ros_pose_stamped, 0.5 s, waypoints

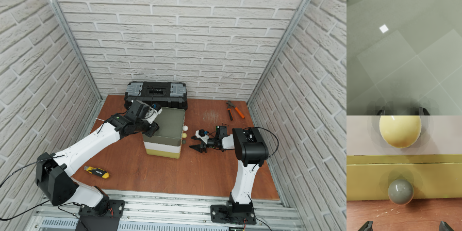R 359 -129 39, 16 94 -29, 99 -16 1, 55. L 332 82 223, 53 -39 -76, -59 -81 0, 31. Camera -123 -25 859, 64 2 -77, 4 -100 1
right_pose: {position: {x: 0.3586, y: -0.1291, z: 0.0390}, orientation: {x: -0.610, y: -0.524, z: -0.456, w: 0.382}}
right_gripper: {position: 0.0550}
left_pose: {position: {x: 0.3323, y: 0.0818, z: 0.2228}, orientation: {x: 0.892, y: -0.289, z: 0.331, w: 0.110}}
left_gripper: {position: 0.0313}

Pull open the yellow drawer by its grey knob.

right_pose: {position: {x: 0.3619, y: -0.0838, z: 0.0270}, orientation: {x: -0.627, y: -0.513, z: -0.449, w: 0.377}}
right_gripper: {position: 0.0503}
left_pose: {position: {x: 0.3268, y: 0.0876, z: 0.2034}, orientation: {x: 0.904, y: -0.289, z: 0.299, w: 0.097}}
left_gripper: {position: 0.0301}
